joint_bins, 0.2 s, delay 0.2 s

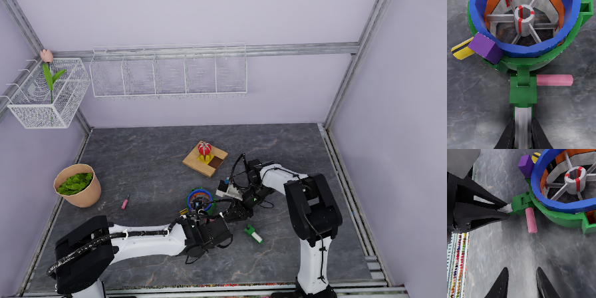R joints 18 113 70 -56 -50 -58, 263 -80 52, -32 71 -63, 84 -9 -53, 31. L joints -66 104 62 -36 -30 -64, 218 19 30, 51 4 -86, 3 -100 -3, 18. Camera -106 -60 888, 63 -1 -78, -2 -100 -1

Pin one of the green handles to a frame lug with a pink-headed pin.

137 65 81 145 165 168 102 152 108 106 144 158 189 0
